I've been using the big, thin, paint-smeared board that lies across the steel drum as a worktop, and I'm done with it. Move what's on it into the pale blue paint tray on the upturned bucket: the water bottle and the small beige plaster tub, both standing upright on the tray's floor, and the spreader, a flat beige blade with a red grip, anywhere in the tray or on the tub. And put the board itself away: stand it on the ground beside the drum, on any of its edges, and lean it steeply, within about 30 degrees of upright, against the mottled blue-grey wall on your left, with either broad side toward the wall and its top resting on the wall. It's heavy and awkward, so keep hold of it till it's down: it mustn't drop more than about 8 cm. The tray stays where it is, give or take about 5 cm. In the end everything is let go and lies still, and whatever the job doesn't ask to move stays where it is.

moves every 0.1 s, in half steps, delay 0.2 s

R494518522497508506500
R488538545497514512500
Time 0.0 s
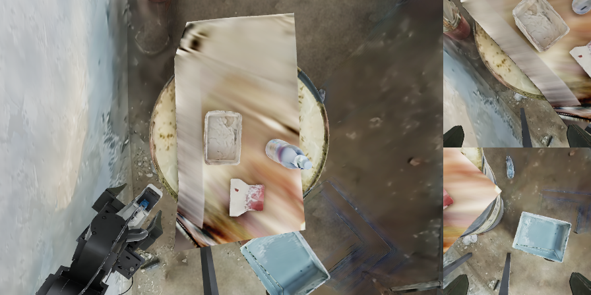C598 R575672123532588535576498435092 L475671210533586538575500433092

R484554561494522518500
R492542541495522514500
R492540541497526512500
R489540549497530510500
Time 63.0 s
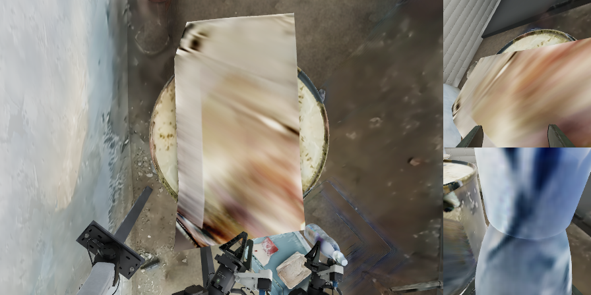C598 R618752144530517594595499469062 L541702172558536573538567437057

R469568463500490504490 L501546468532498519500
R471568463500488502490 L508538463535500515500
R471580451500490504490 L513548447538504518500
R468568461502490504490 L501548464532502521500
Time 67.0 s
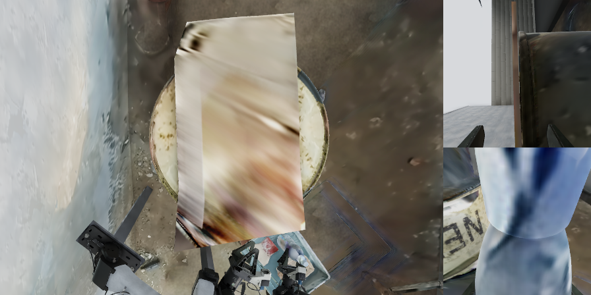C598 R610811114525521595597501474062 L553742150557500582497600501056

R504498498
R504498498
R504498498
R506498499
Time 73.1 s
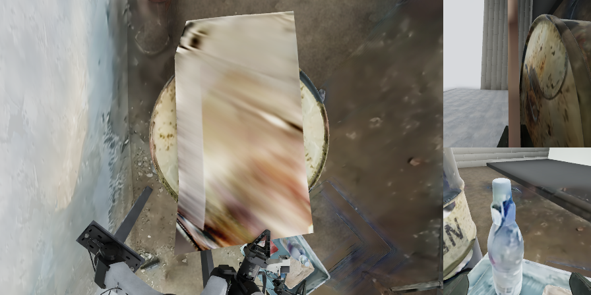C598 R608799091549518585587499450092 L560728168545506589504600491009

R507492493 L498492502
R507492493 L498496502
R505496494
hold
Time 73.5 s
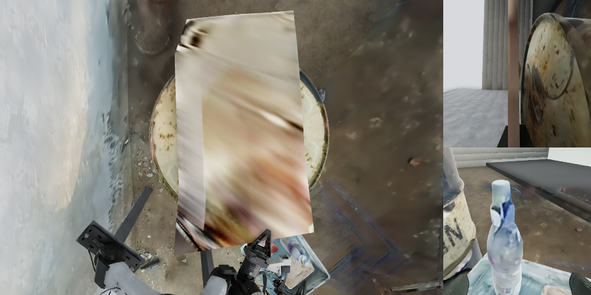C598 R608798091550518585586499450092 L560727169545506589503600492009

hold
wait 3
L494464522492496495492
L492428543487494493492
L489398569480492480492
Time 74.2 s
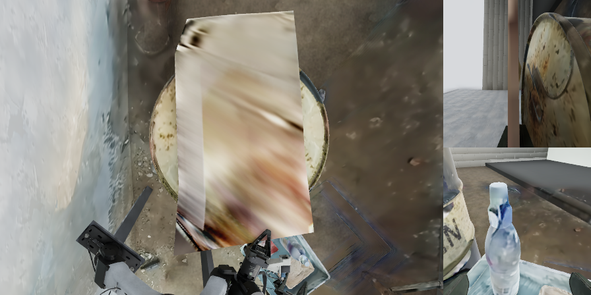C598 R609798090550518585586498449092 L560727169545507589500600493009

L488384585475486467492
L488394587477484472492
L489400589479480472492
L491404598477478468492
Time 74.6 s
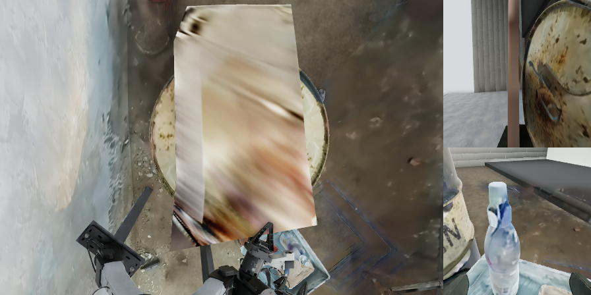C598 R609798090550518585586498449092 L558715180544517588496598483009

L488406603477476468492
L489418599479476468492
L489430589483476468492
L493444576485478470492
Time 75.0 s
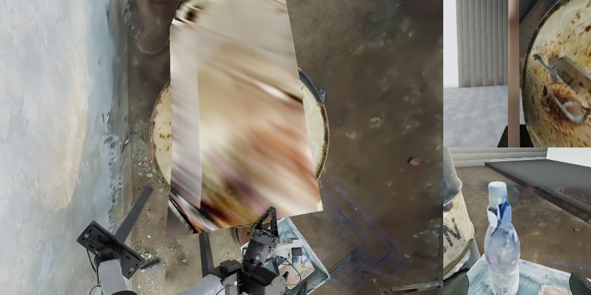C598 R609798090550518585586498449092 L557702195540527588500596470008

L491450575487478473492
L488450579487478473492
L489450575487478471492
L487454577485476470492
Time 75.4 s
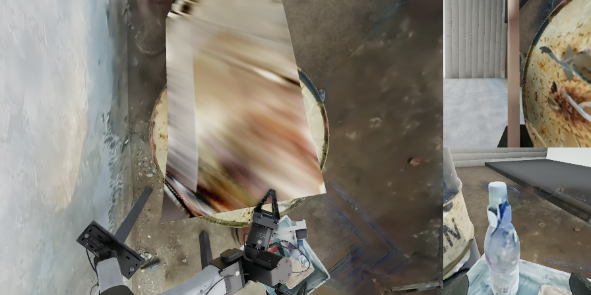C598 R609798090550518585586498449092 L554695208535534588506592462008

L484456579485476468492
L487460577487476467492
L480470580487474469492
L478474580487474471492
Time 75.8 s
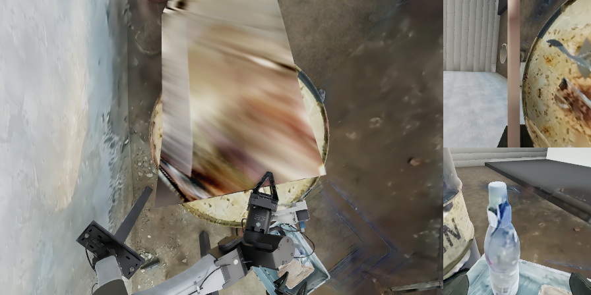C598 R609798090550518585586498449092 L550690221531540586512588455009

L478480578487474473492
L476484580487472473492
L478488578486472475492
L481488573488472475492
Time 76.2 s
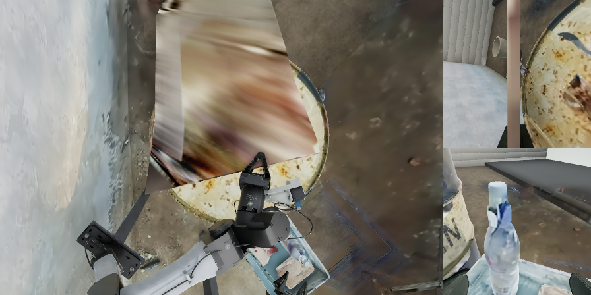C598 R609798090550518585586498449092 L544686233528546584520583448008

L477486574487470471492
L473484576487468467492
L473484572487468467492
L469490569487468465492
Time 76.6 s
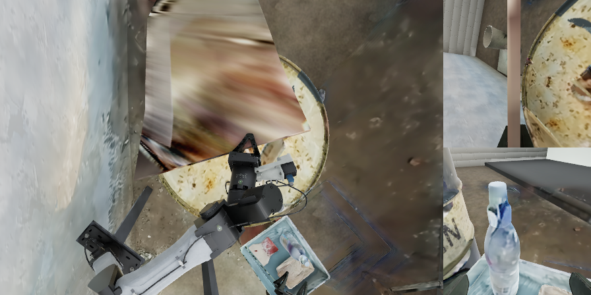C598 R609798090550518585586498449092 L538685243524553581524578442009

L467494567487468467492
L468494563487468467492
L466498559487468469492
L467502555487470469492
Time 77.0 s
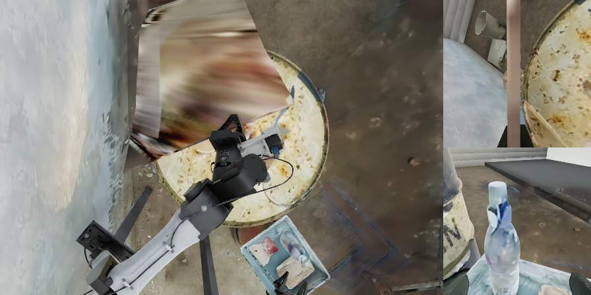C598 R609798090550518585586498449092 L528685255521560578536569437008

L471498551489472469492
L471500547489474467492
L471496547491472463492
L476492542491474463492
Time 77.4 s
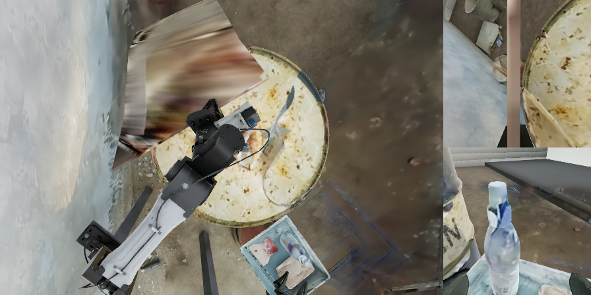C598 R609798090550518585586498449092 L516688264515568572548559435009

L476492540492474461492
L478492542494474459492
L484490539496476459492
L484494541496476457492
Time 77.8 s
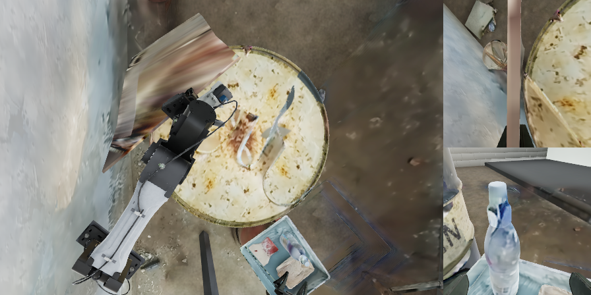C598 R609798090550518585586498449092 L501694271513575565563544437009

L480496542494476457492
L490490537498478460492
L486494541498476460492
L484500543498476460492
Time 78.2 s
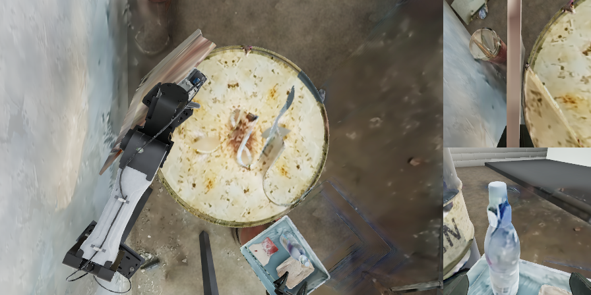C598 R609798090550518585586498449092 L492700275516580558575528440009

L486492545502476460492
L485498547504476462492
L485500547505476464492
L487498549507476467492
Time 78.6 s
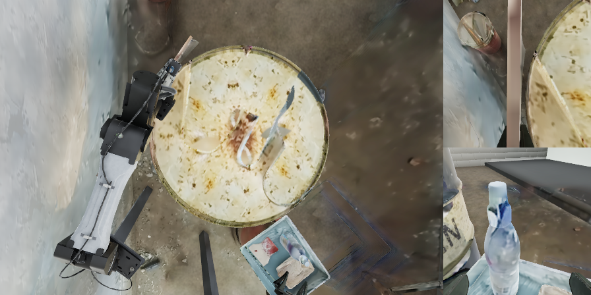C598 R609798090550518585586498449092 L482708278519584552583515446009

L485502549509476471492
L485508549508476475492
L487510547508476477492
L487518547508474479492
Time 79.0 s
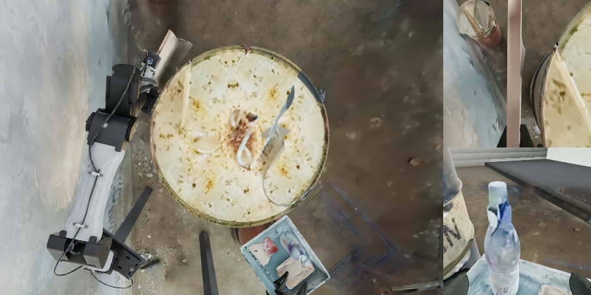C598 R609798090550518585586498449092 L472716281518584550588509453009

L487524547506474478492
L489522547506474480492
L494526546506474480492
L498530546508474481492
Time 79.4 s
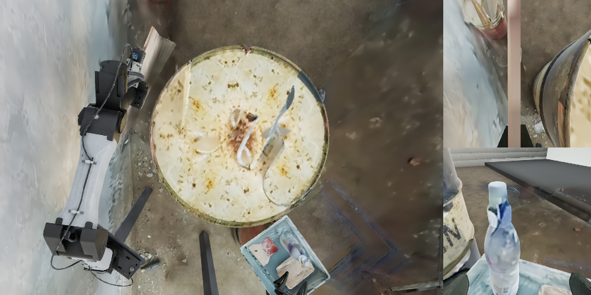C598 R609798090550518585586498449092 L463725284514586549592508461008

L500528546508474481492
L498530546508474481492
L496534546508472483492
L500530544508474483492
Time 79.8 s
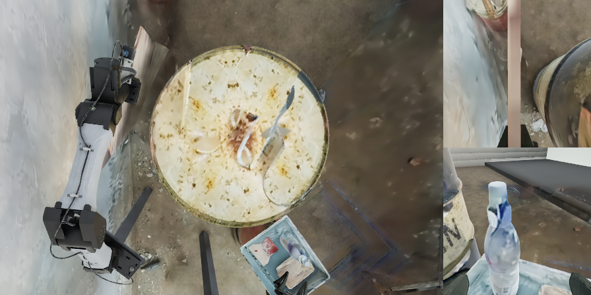C598 R609798090550518585586498449092 L457736286511588547595505468009

L500536544507474485492
L498542542505472484492
L504532541505474484492
L504538541505474484492
